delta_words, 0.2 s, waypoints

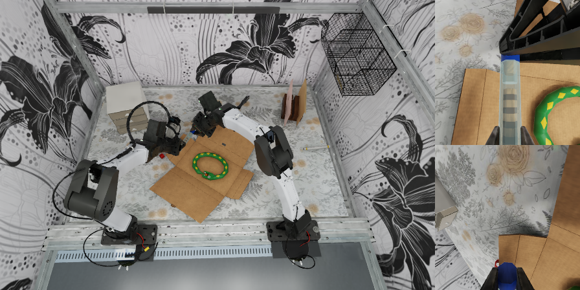R -92 854 568, -61 78 15, 69 61 -39, 18. L -138 852 498, 49 73 48, 84 -27 -46, 19. Camera 936, 1 87 50, 100 -2 0

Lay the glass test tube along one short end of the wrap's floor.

R left 1 up 1 away 1 ccw 1 open 25 L left 3 up 1 away 1 tipaway 1 ccw 1 close 19
